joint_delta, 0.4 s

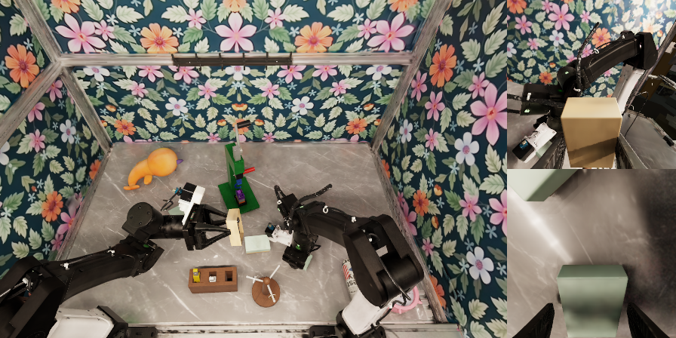R joints 26 95 50 -46 1 -33, 230 -197 22, -1 -2 -100, 86 -51 0, 68. L joints -33 78 30 63 59 -35, 198 5 286, -4 -99 12, -92 8 37, 46. Camera -125 -60 885, 64 0 -77, -1 -100 -1

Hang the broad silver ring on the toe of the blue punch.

R502374541438442401501 L500500500500500500497
